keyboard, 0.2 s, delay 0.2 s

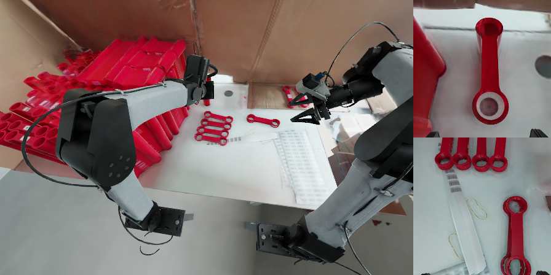R 280 396 322, -73 66 15, 22 1 98, 74. L -53 413 481, 5 63 77, 100 -1 -6, 65. Camera 551, -7 87 50, 100 8 0

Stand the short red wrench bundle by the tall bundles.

L> f1 s1
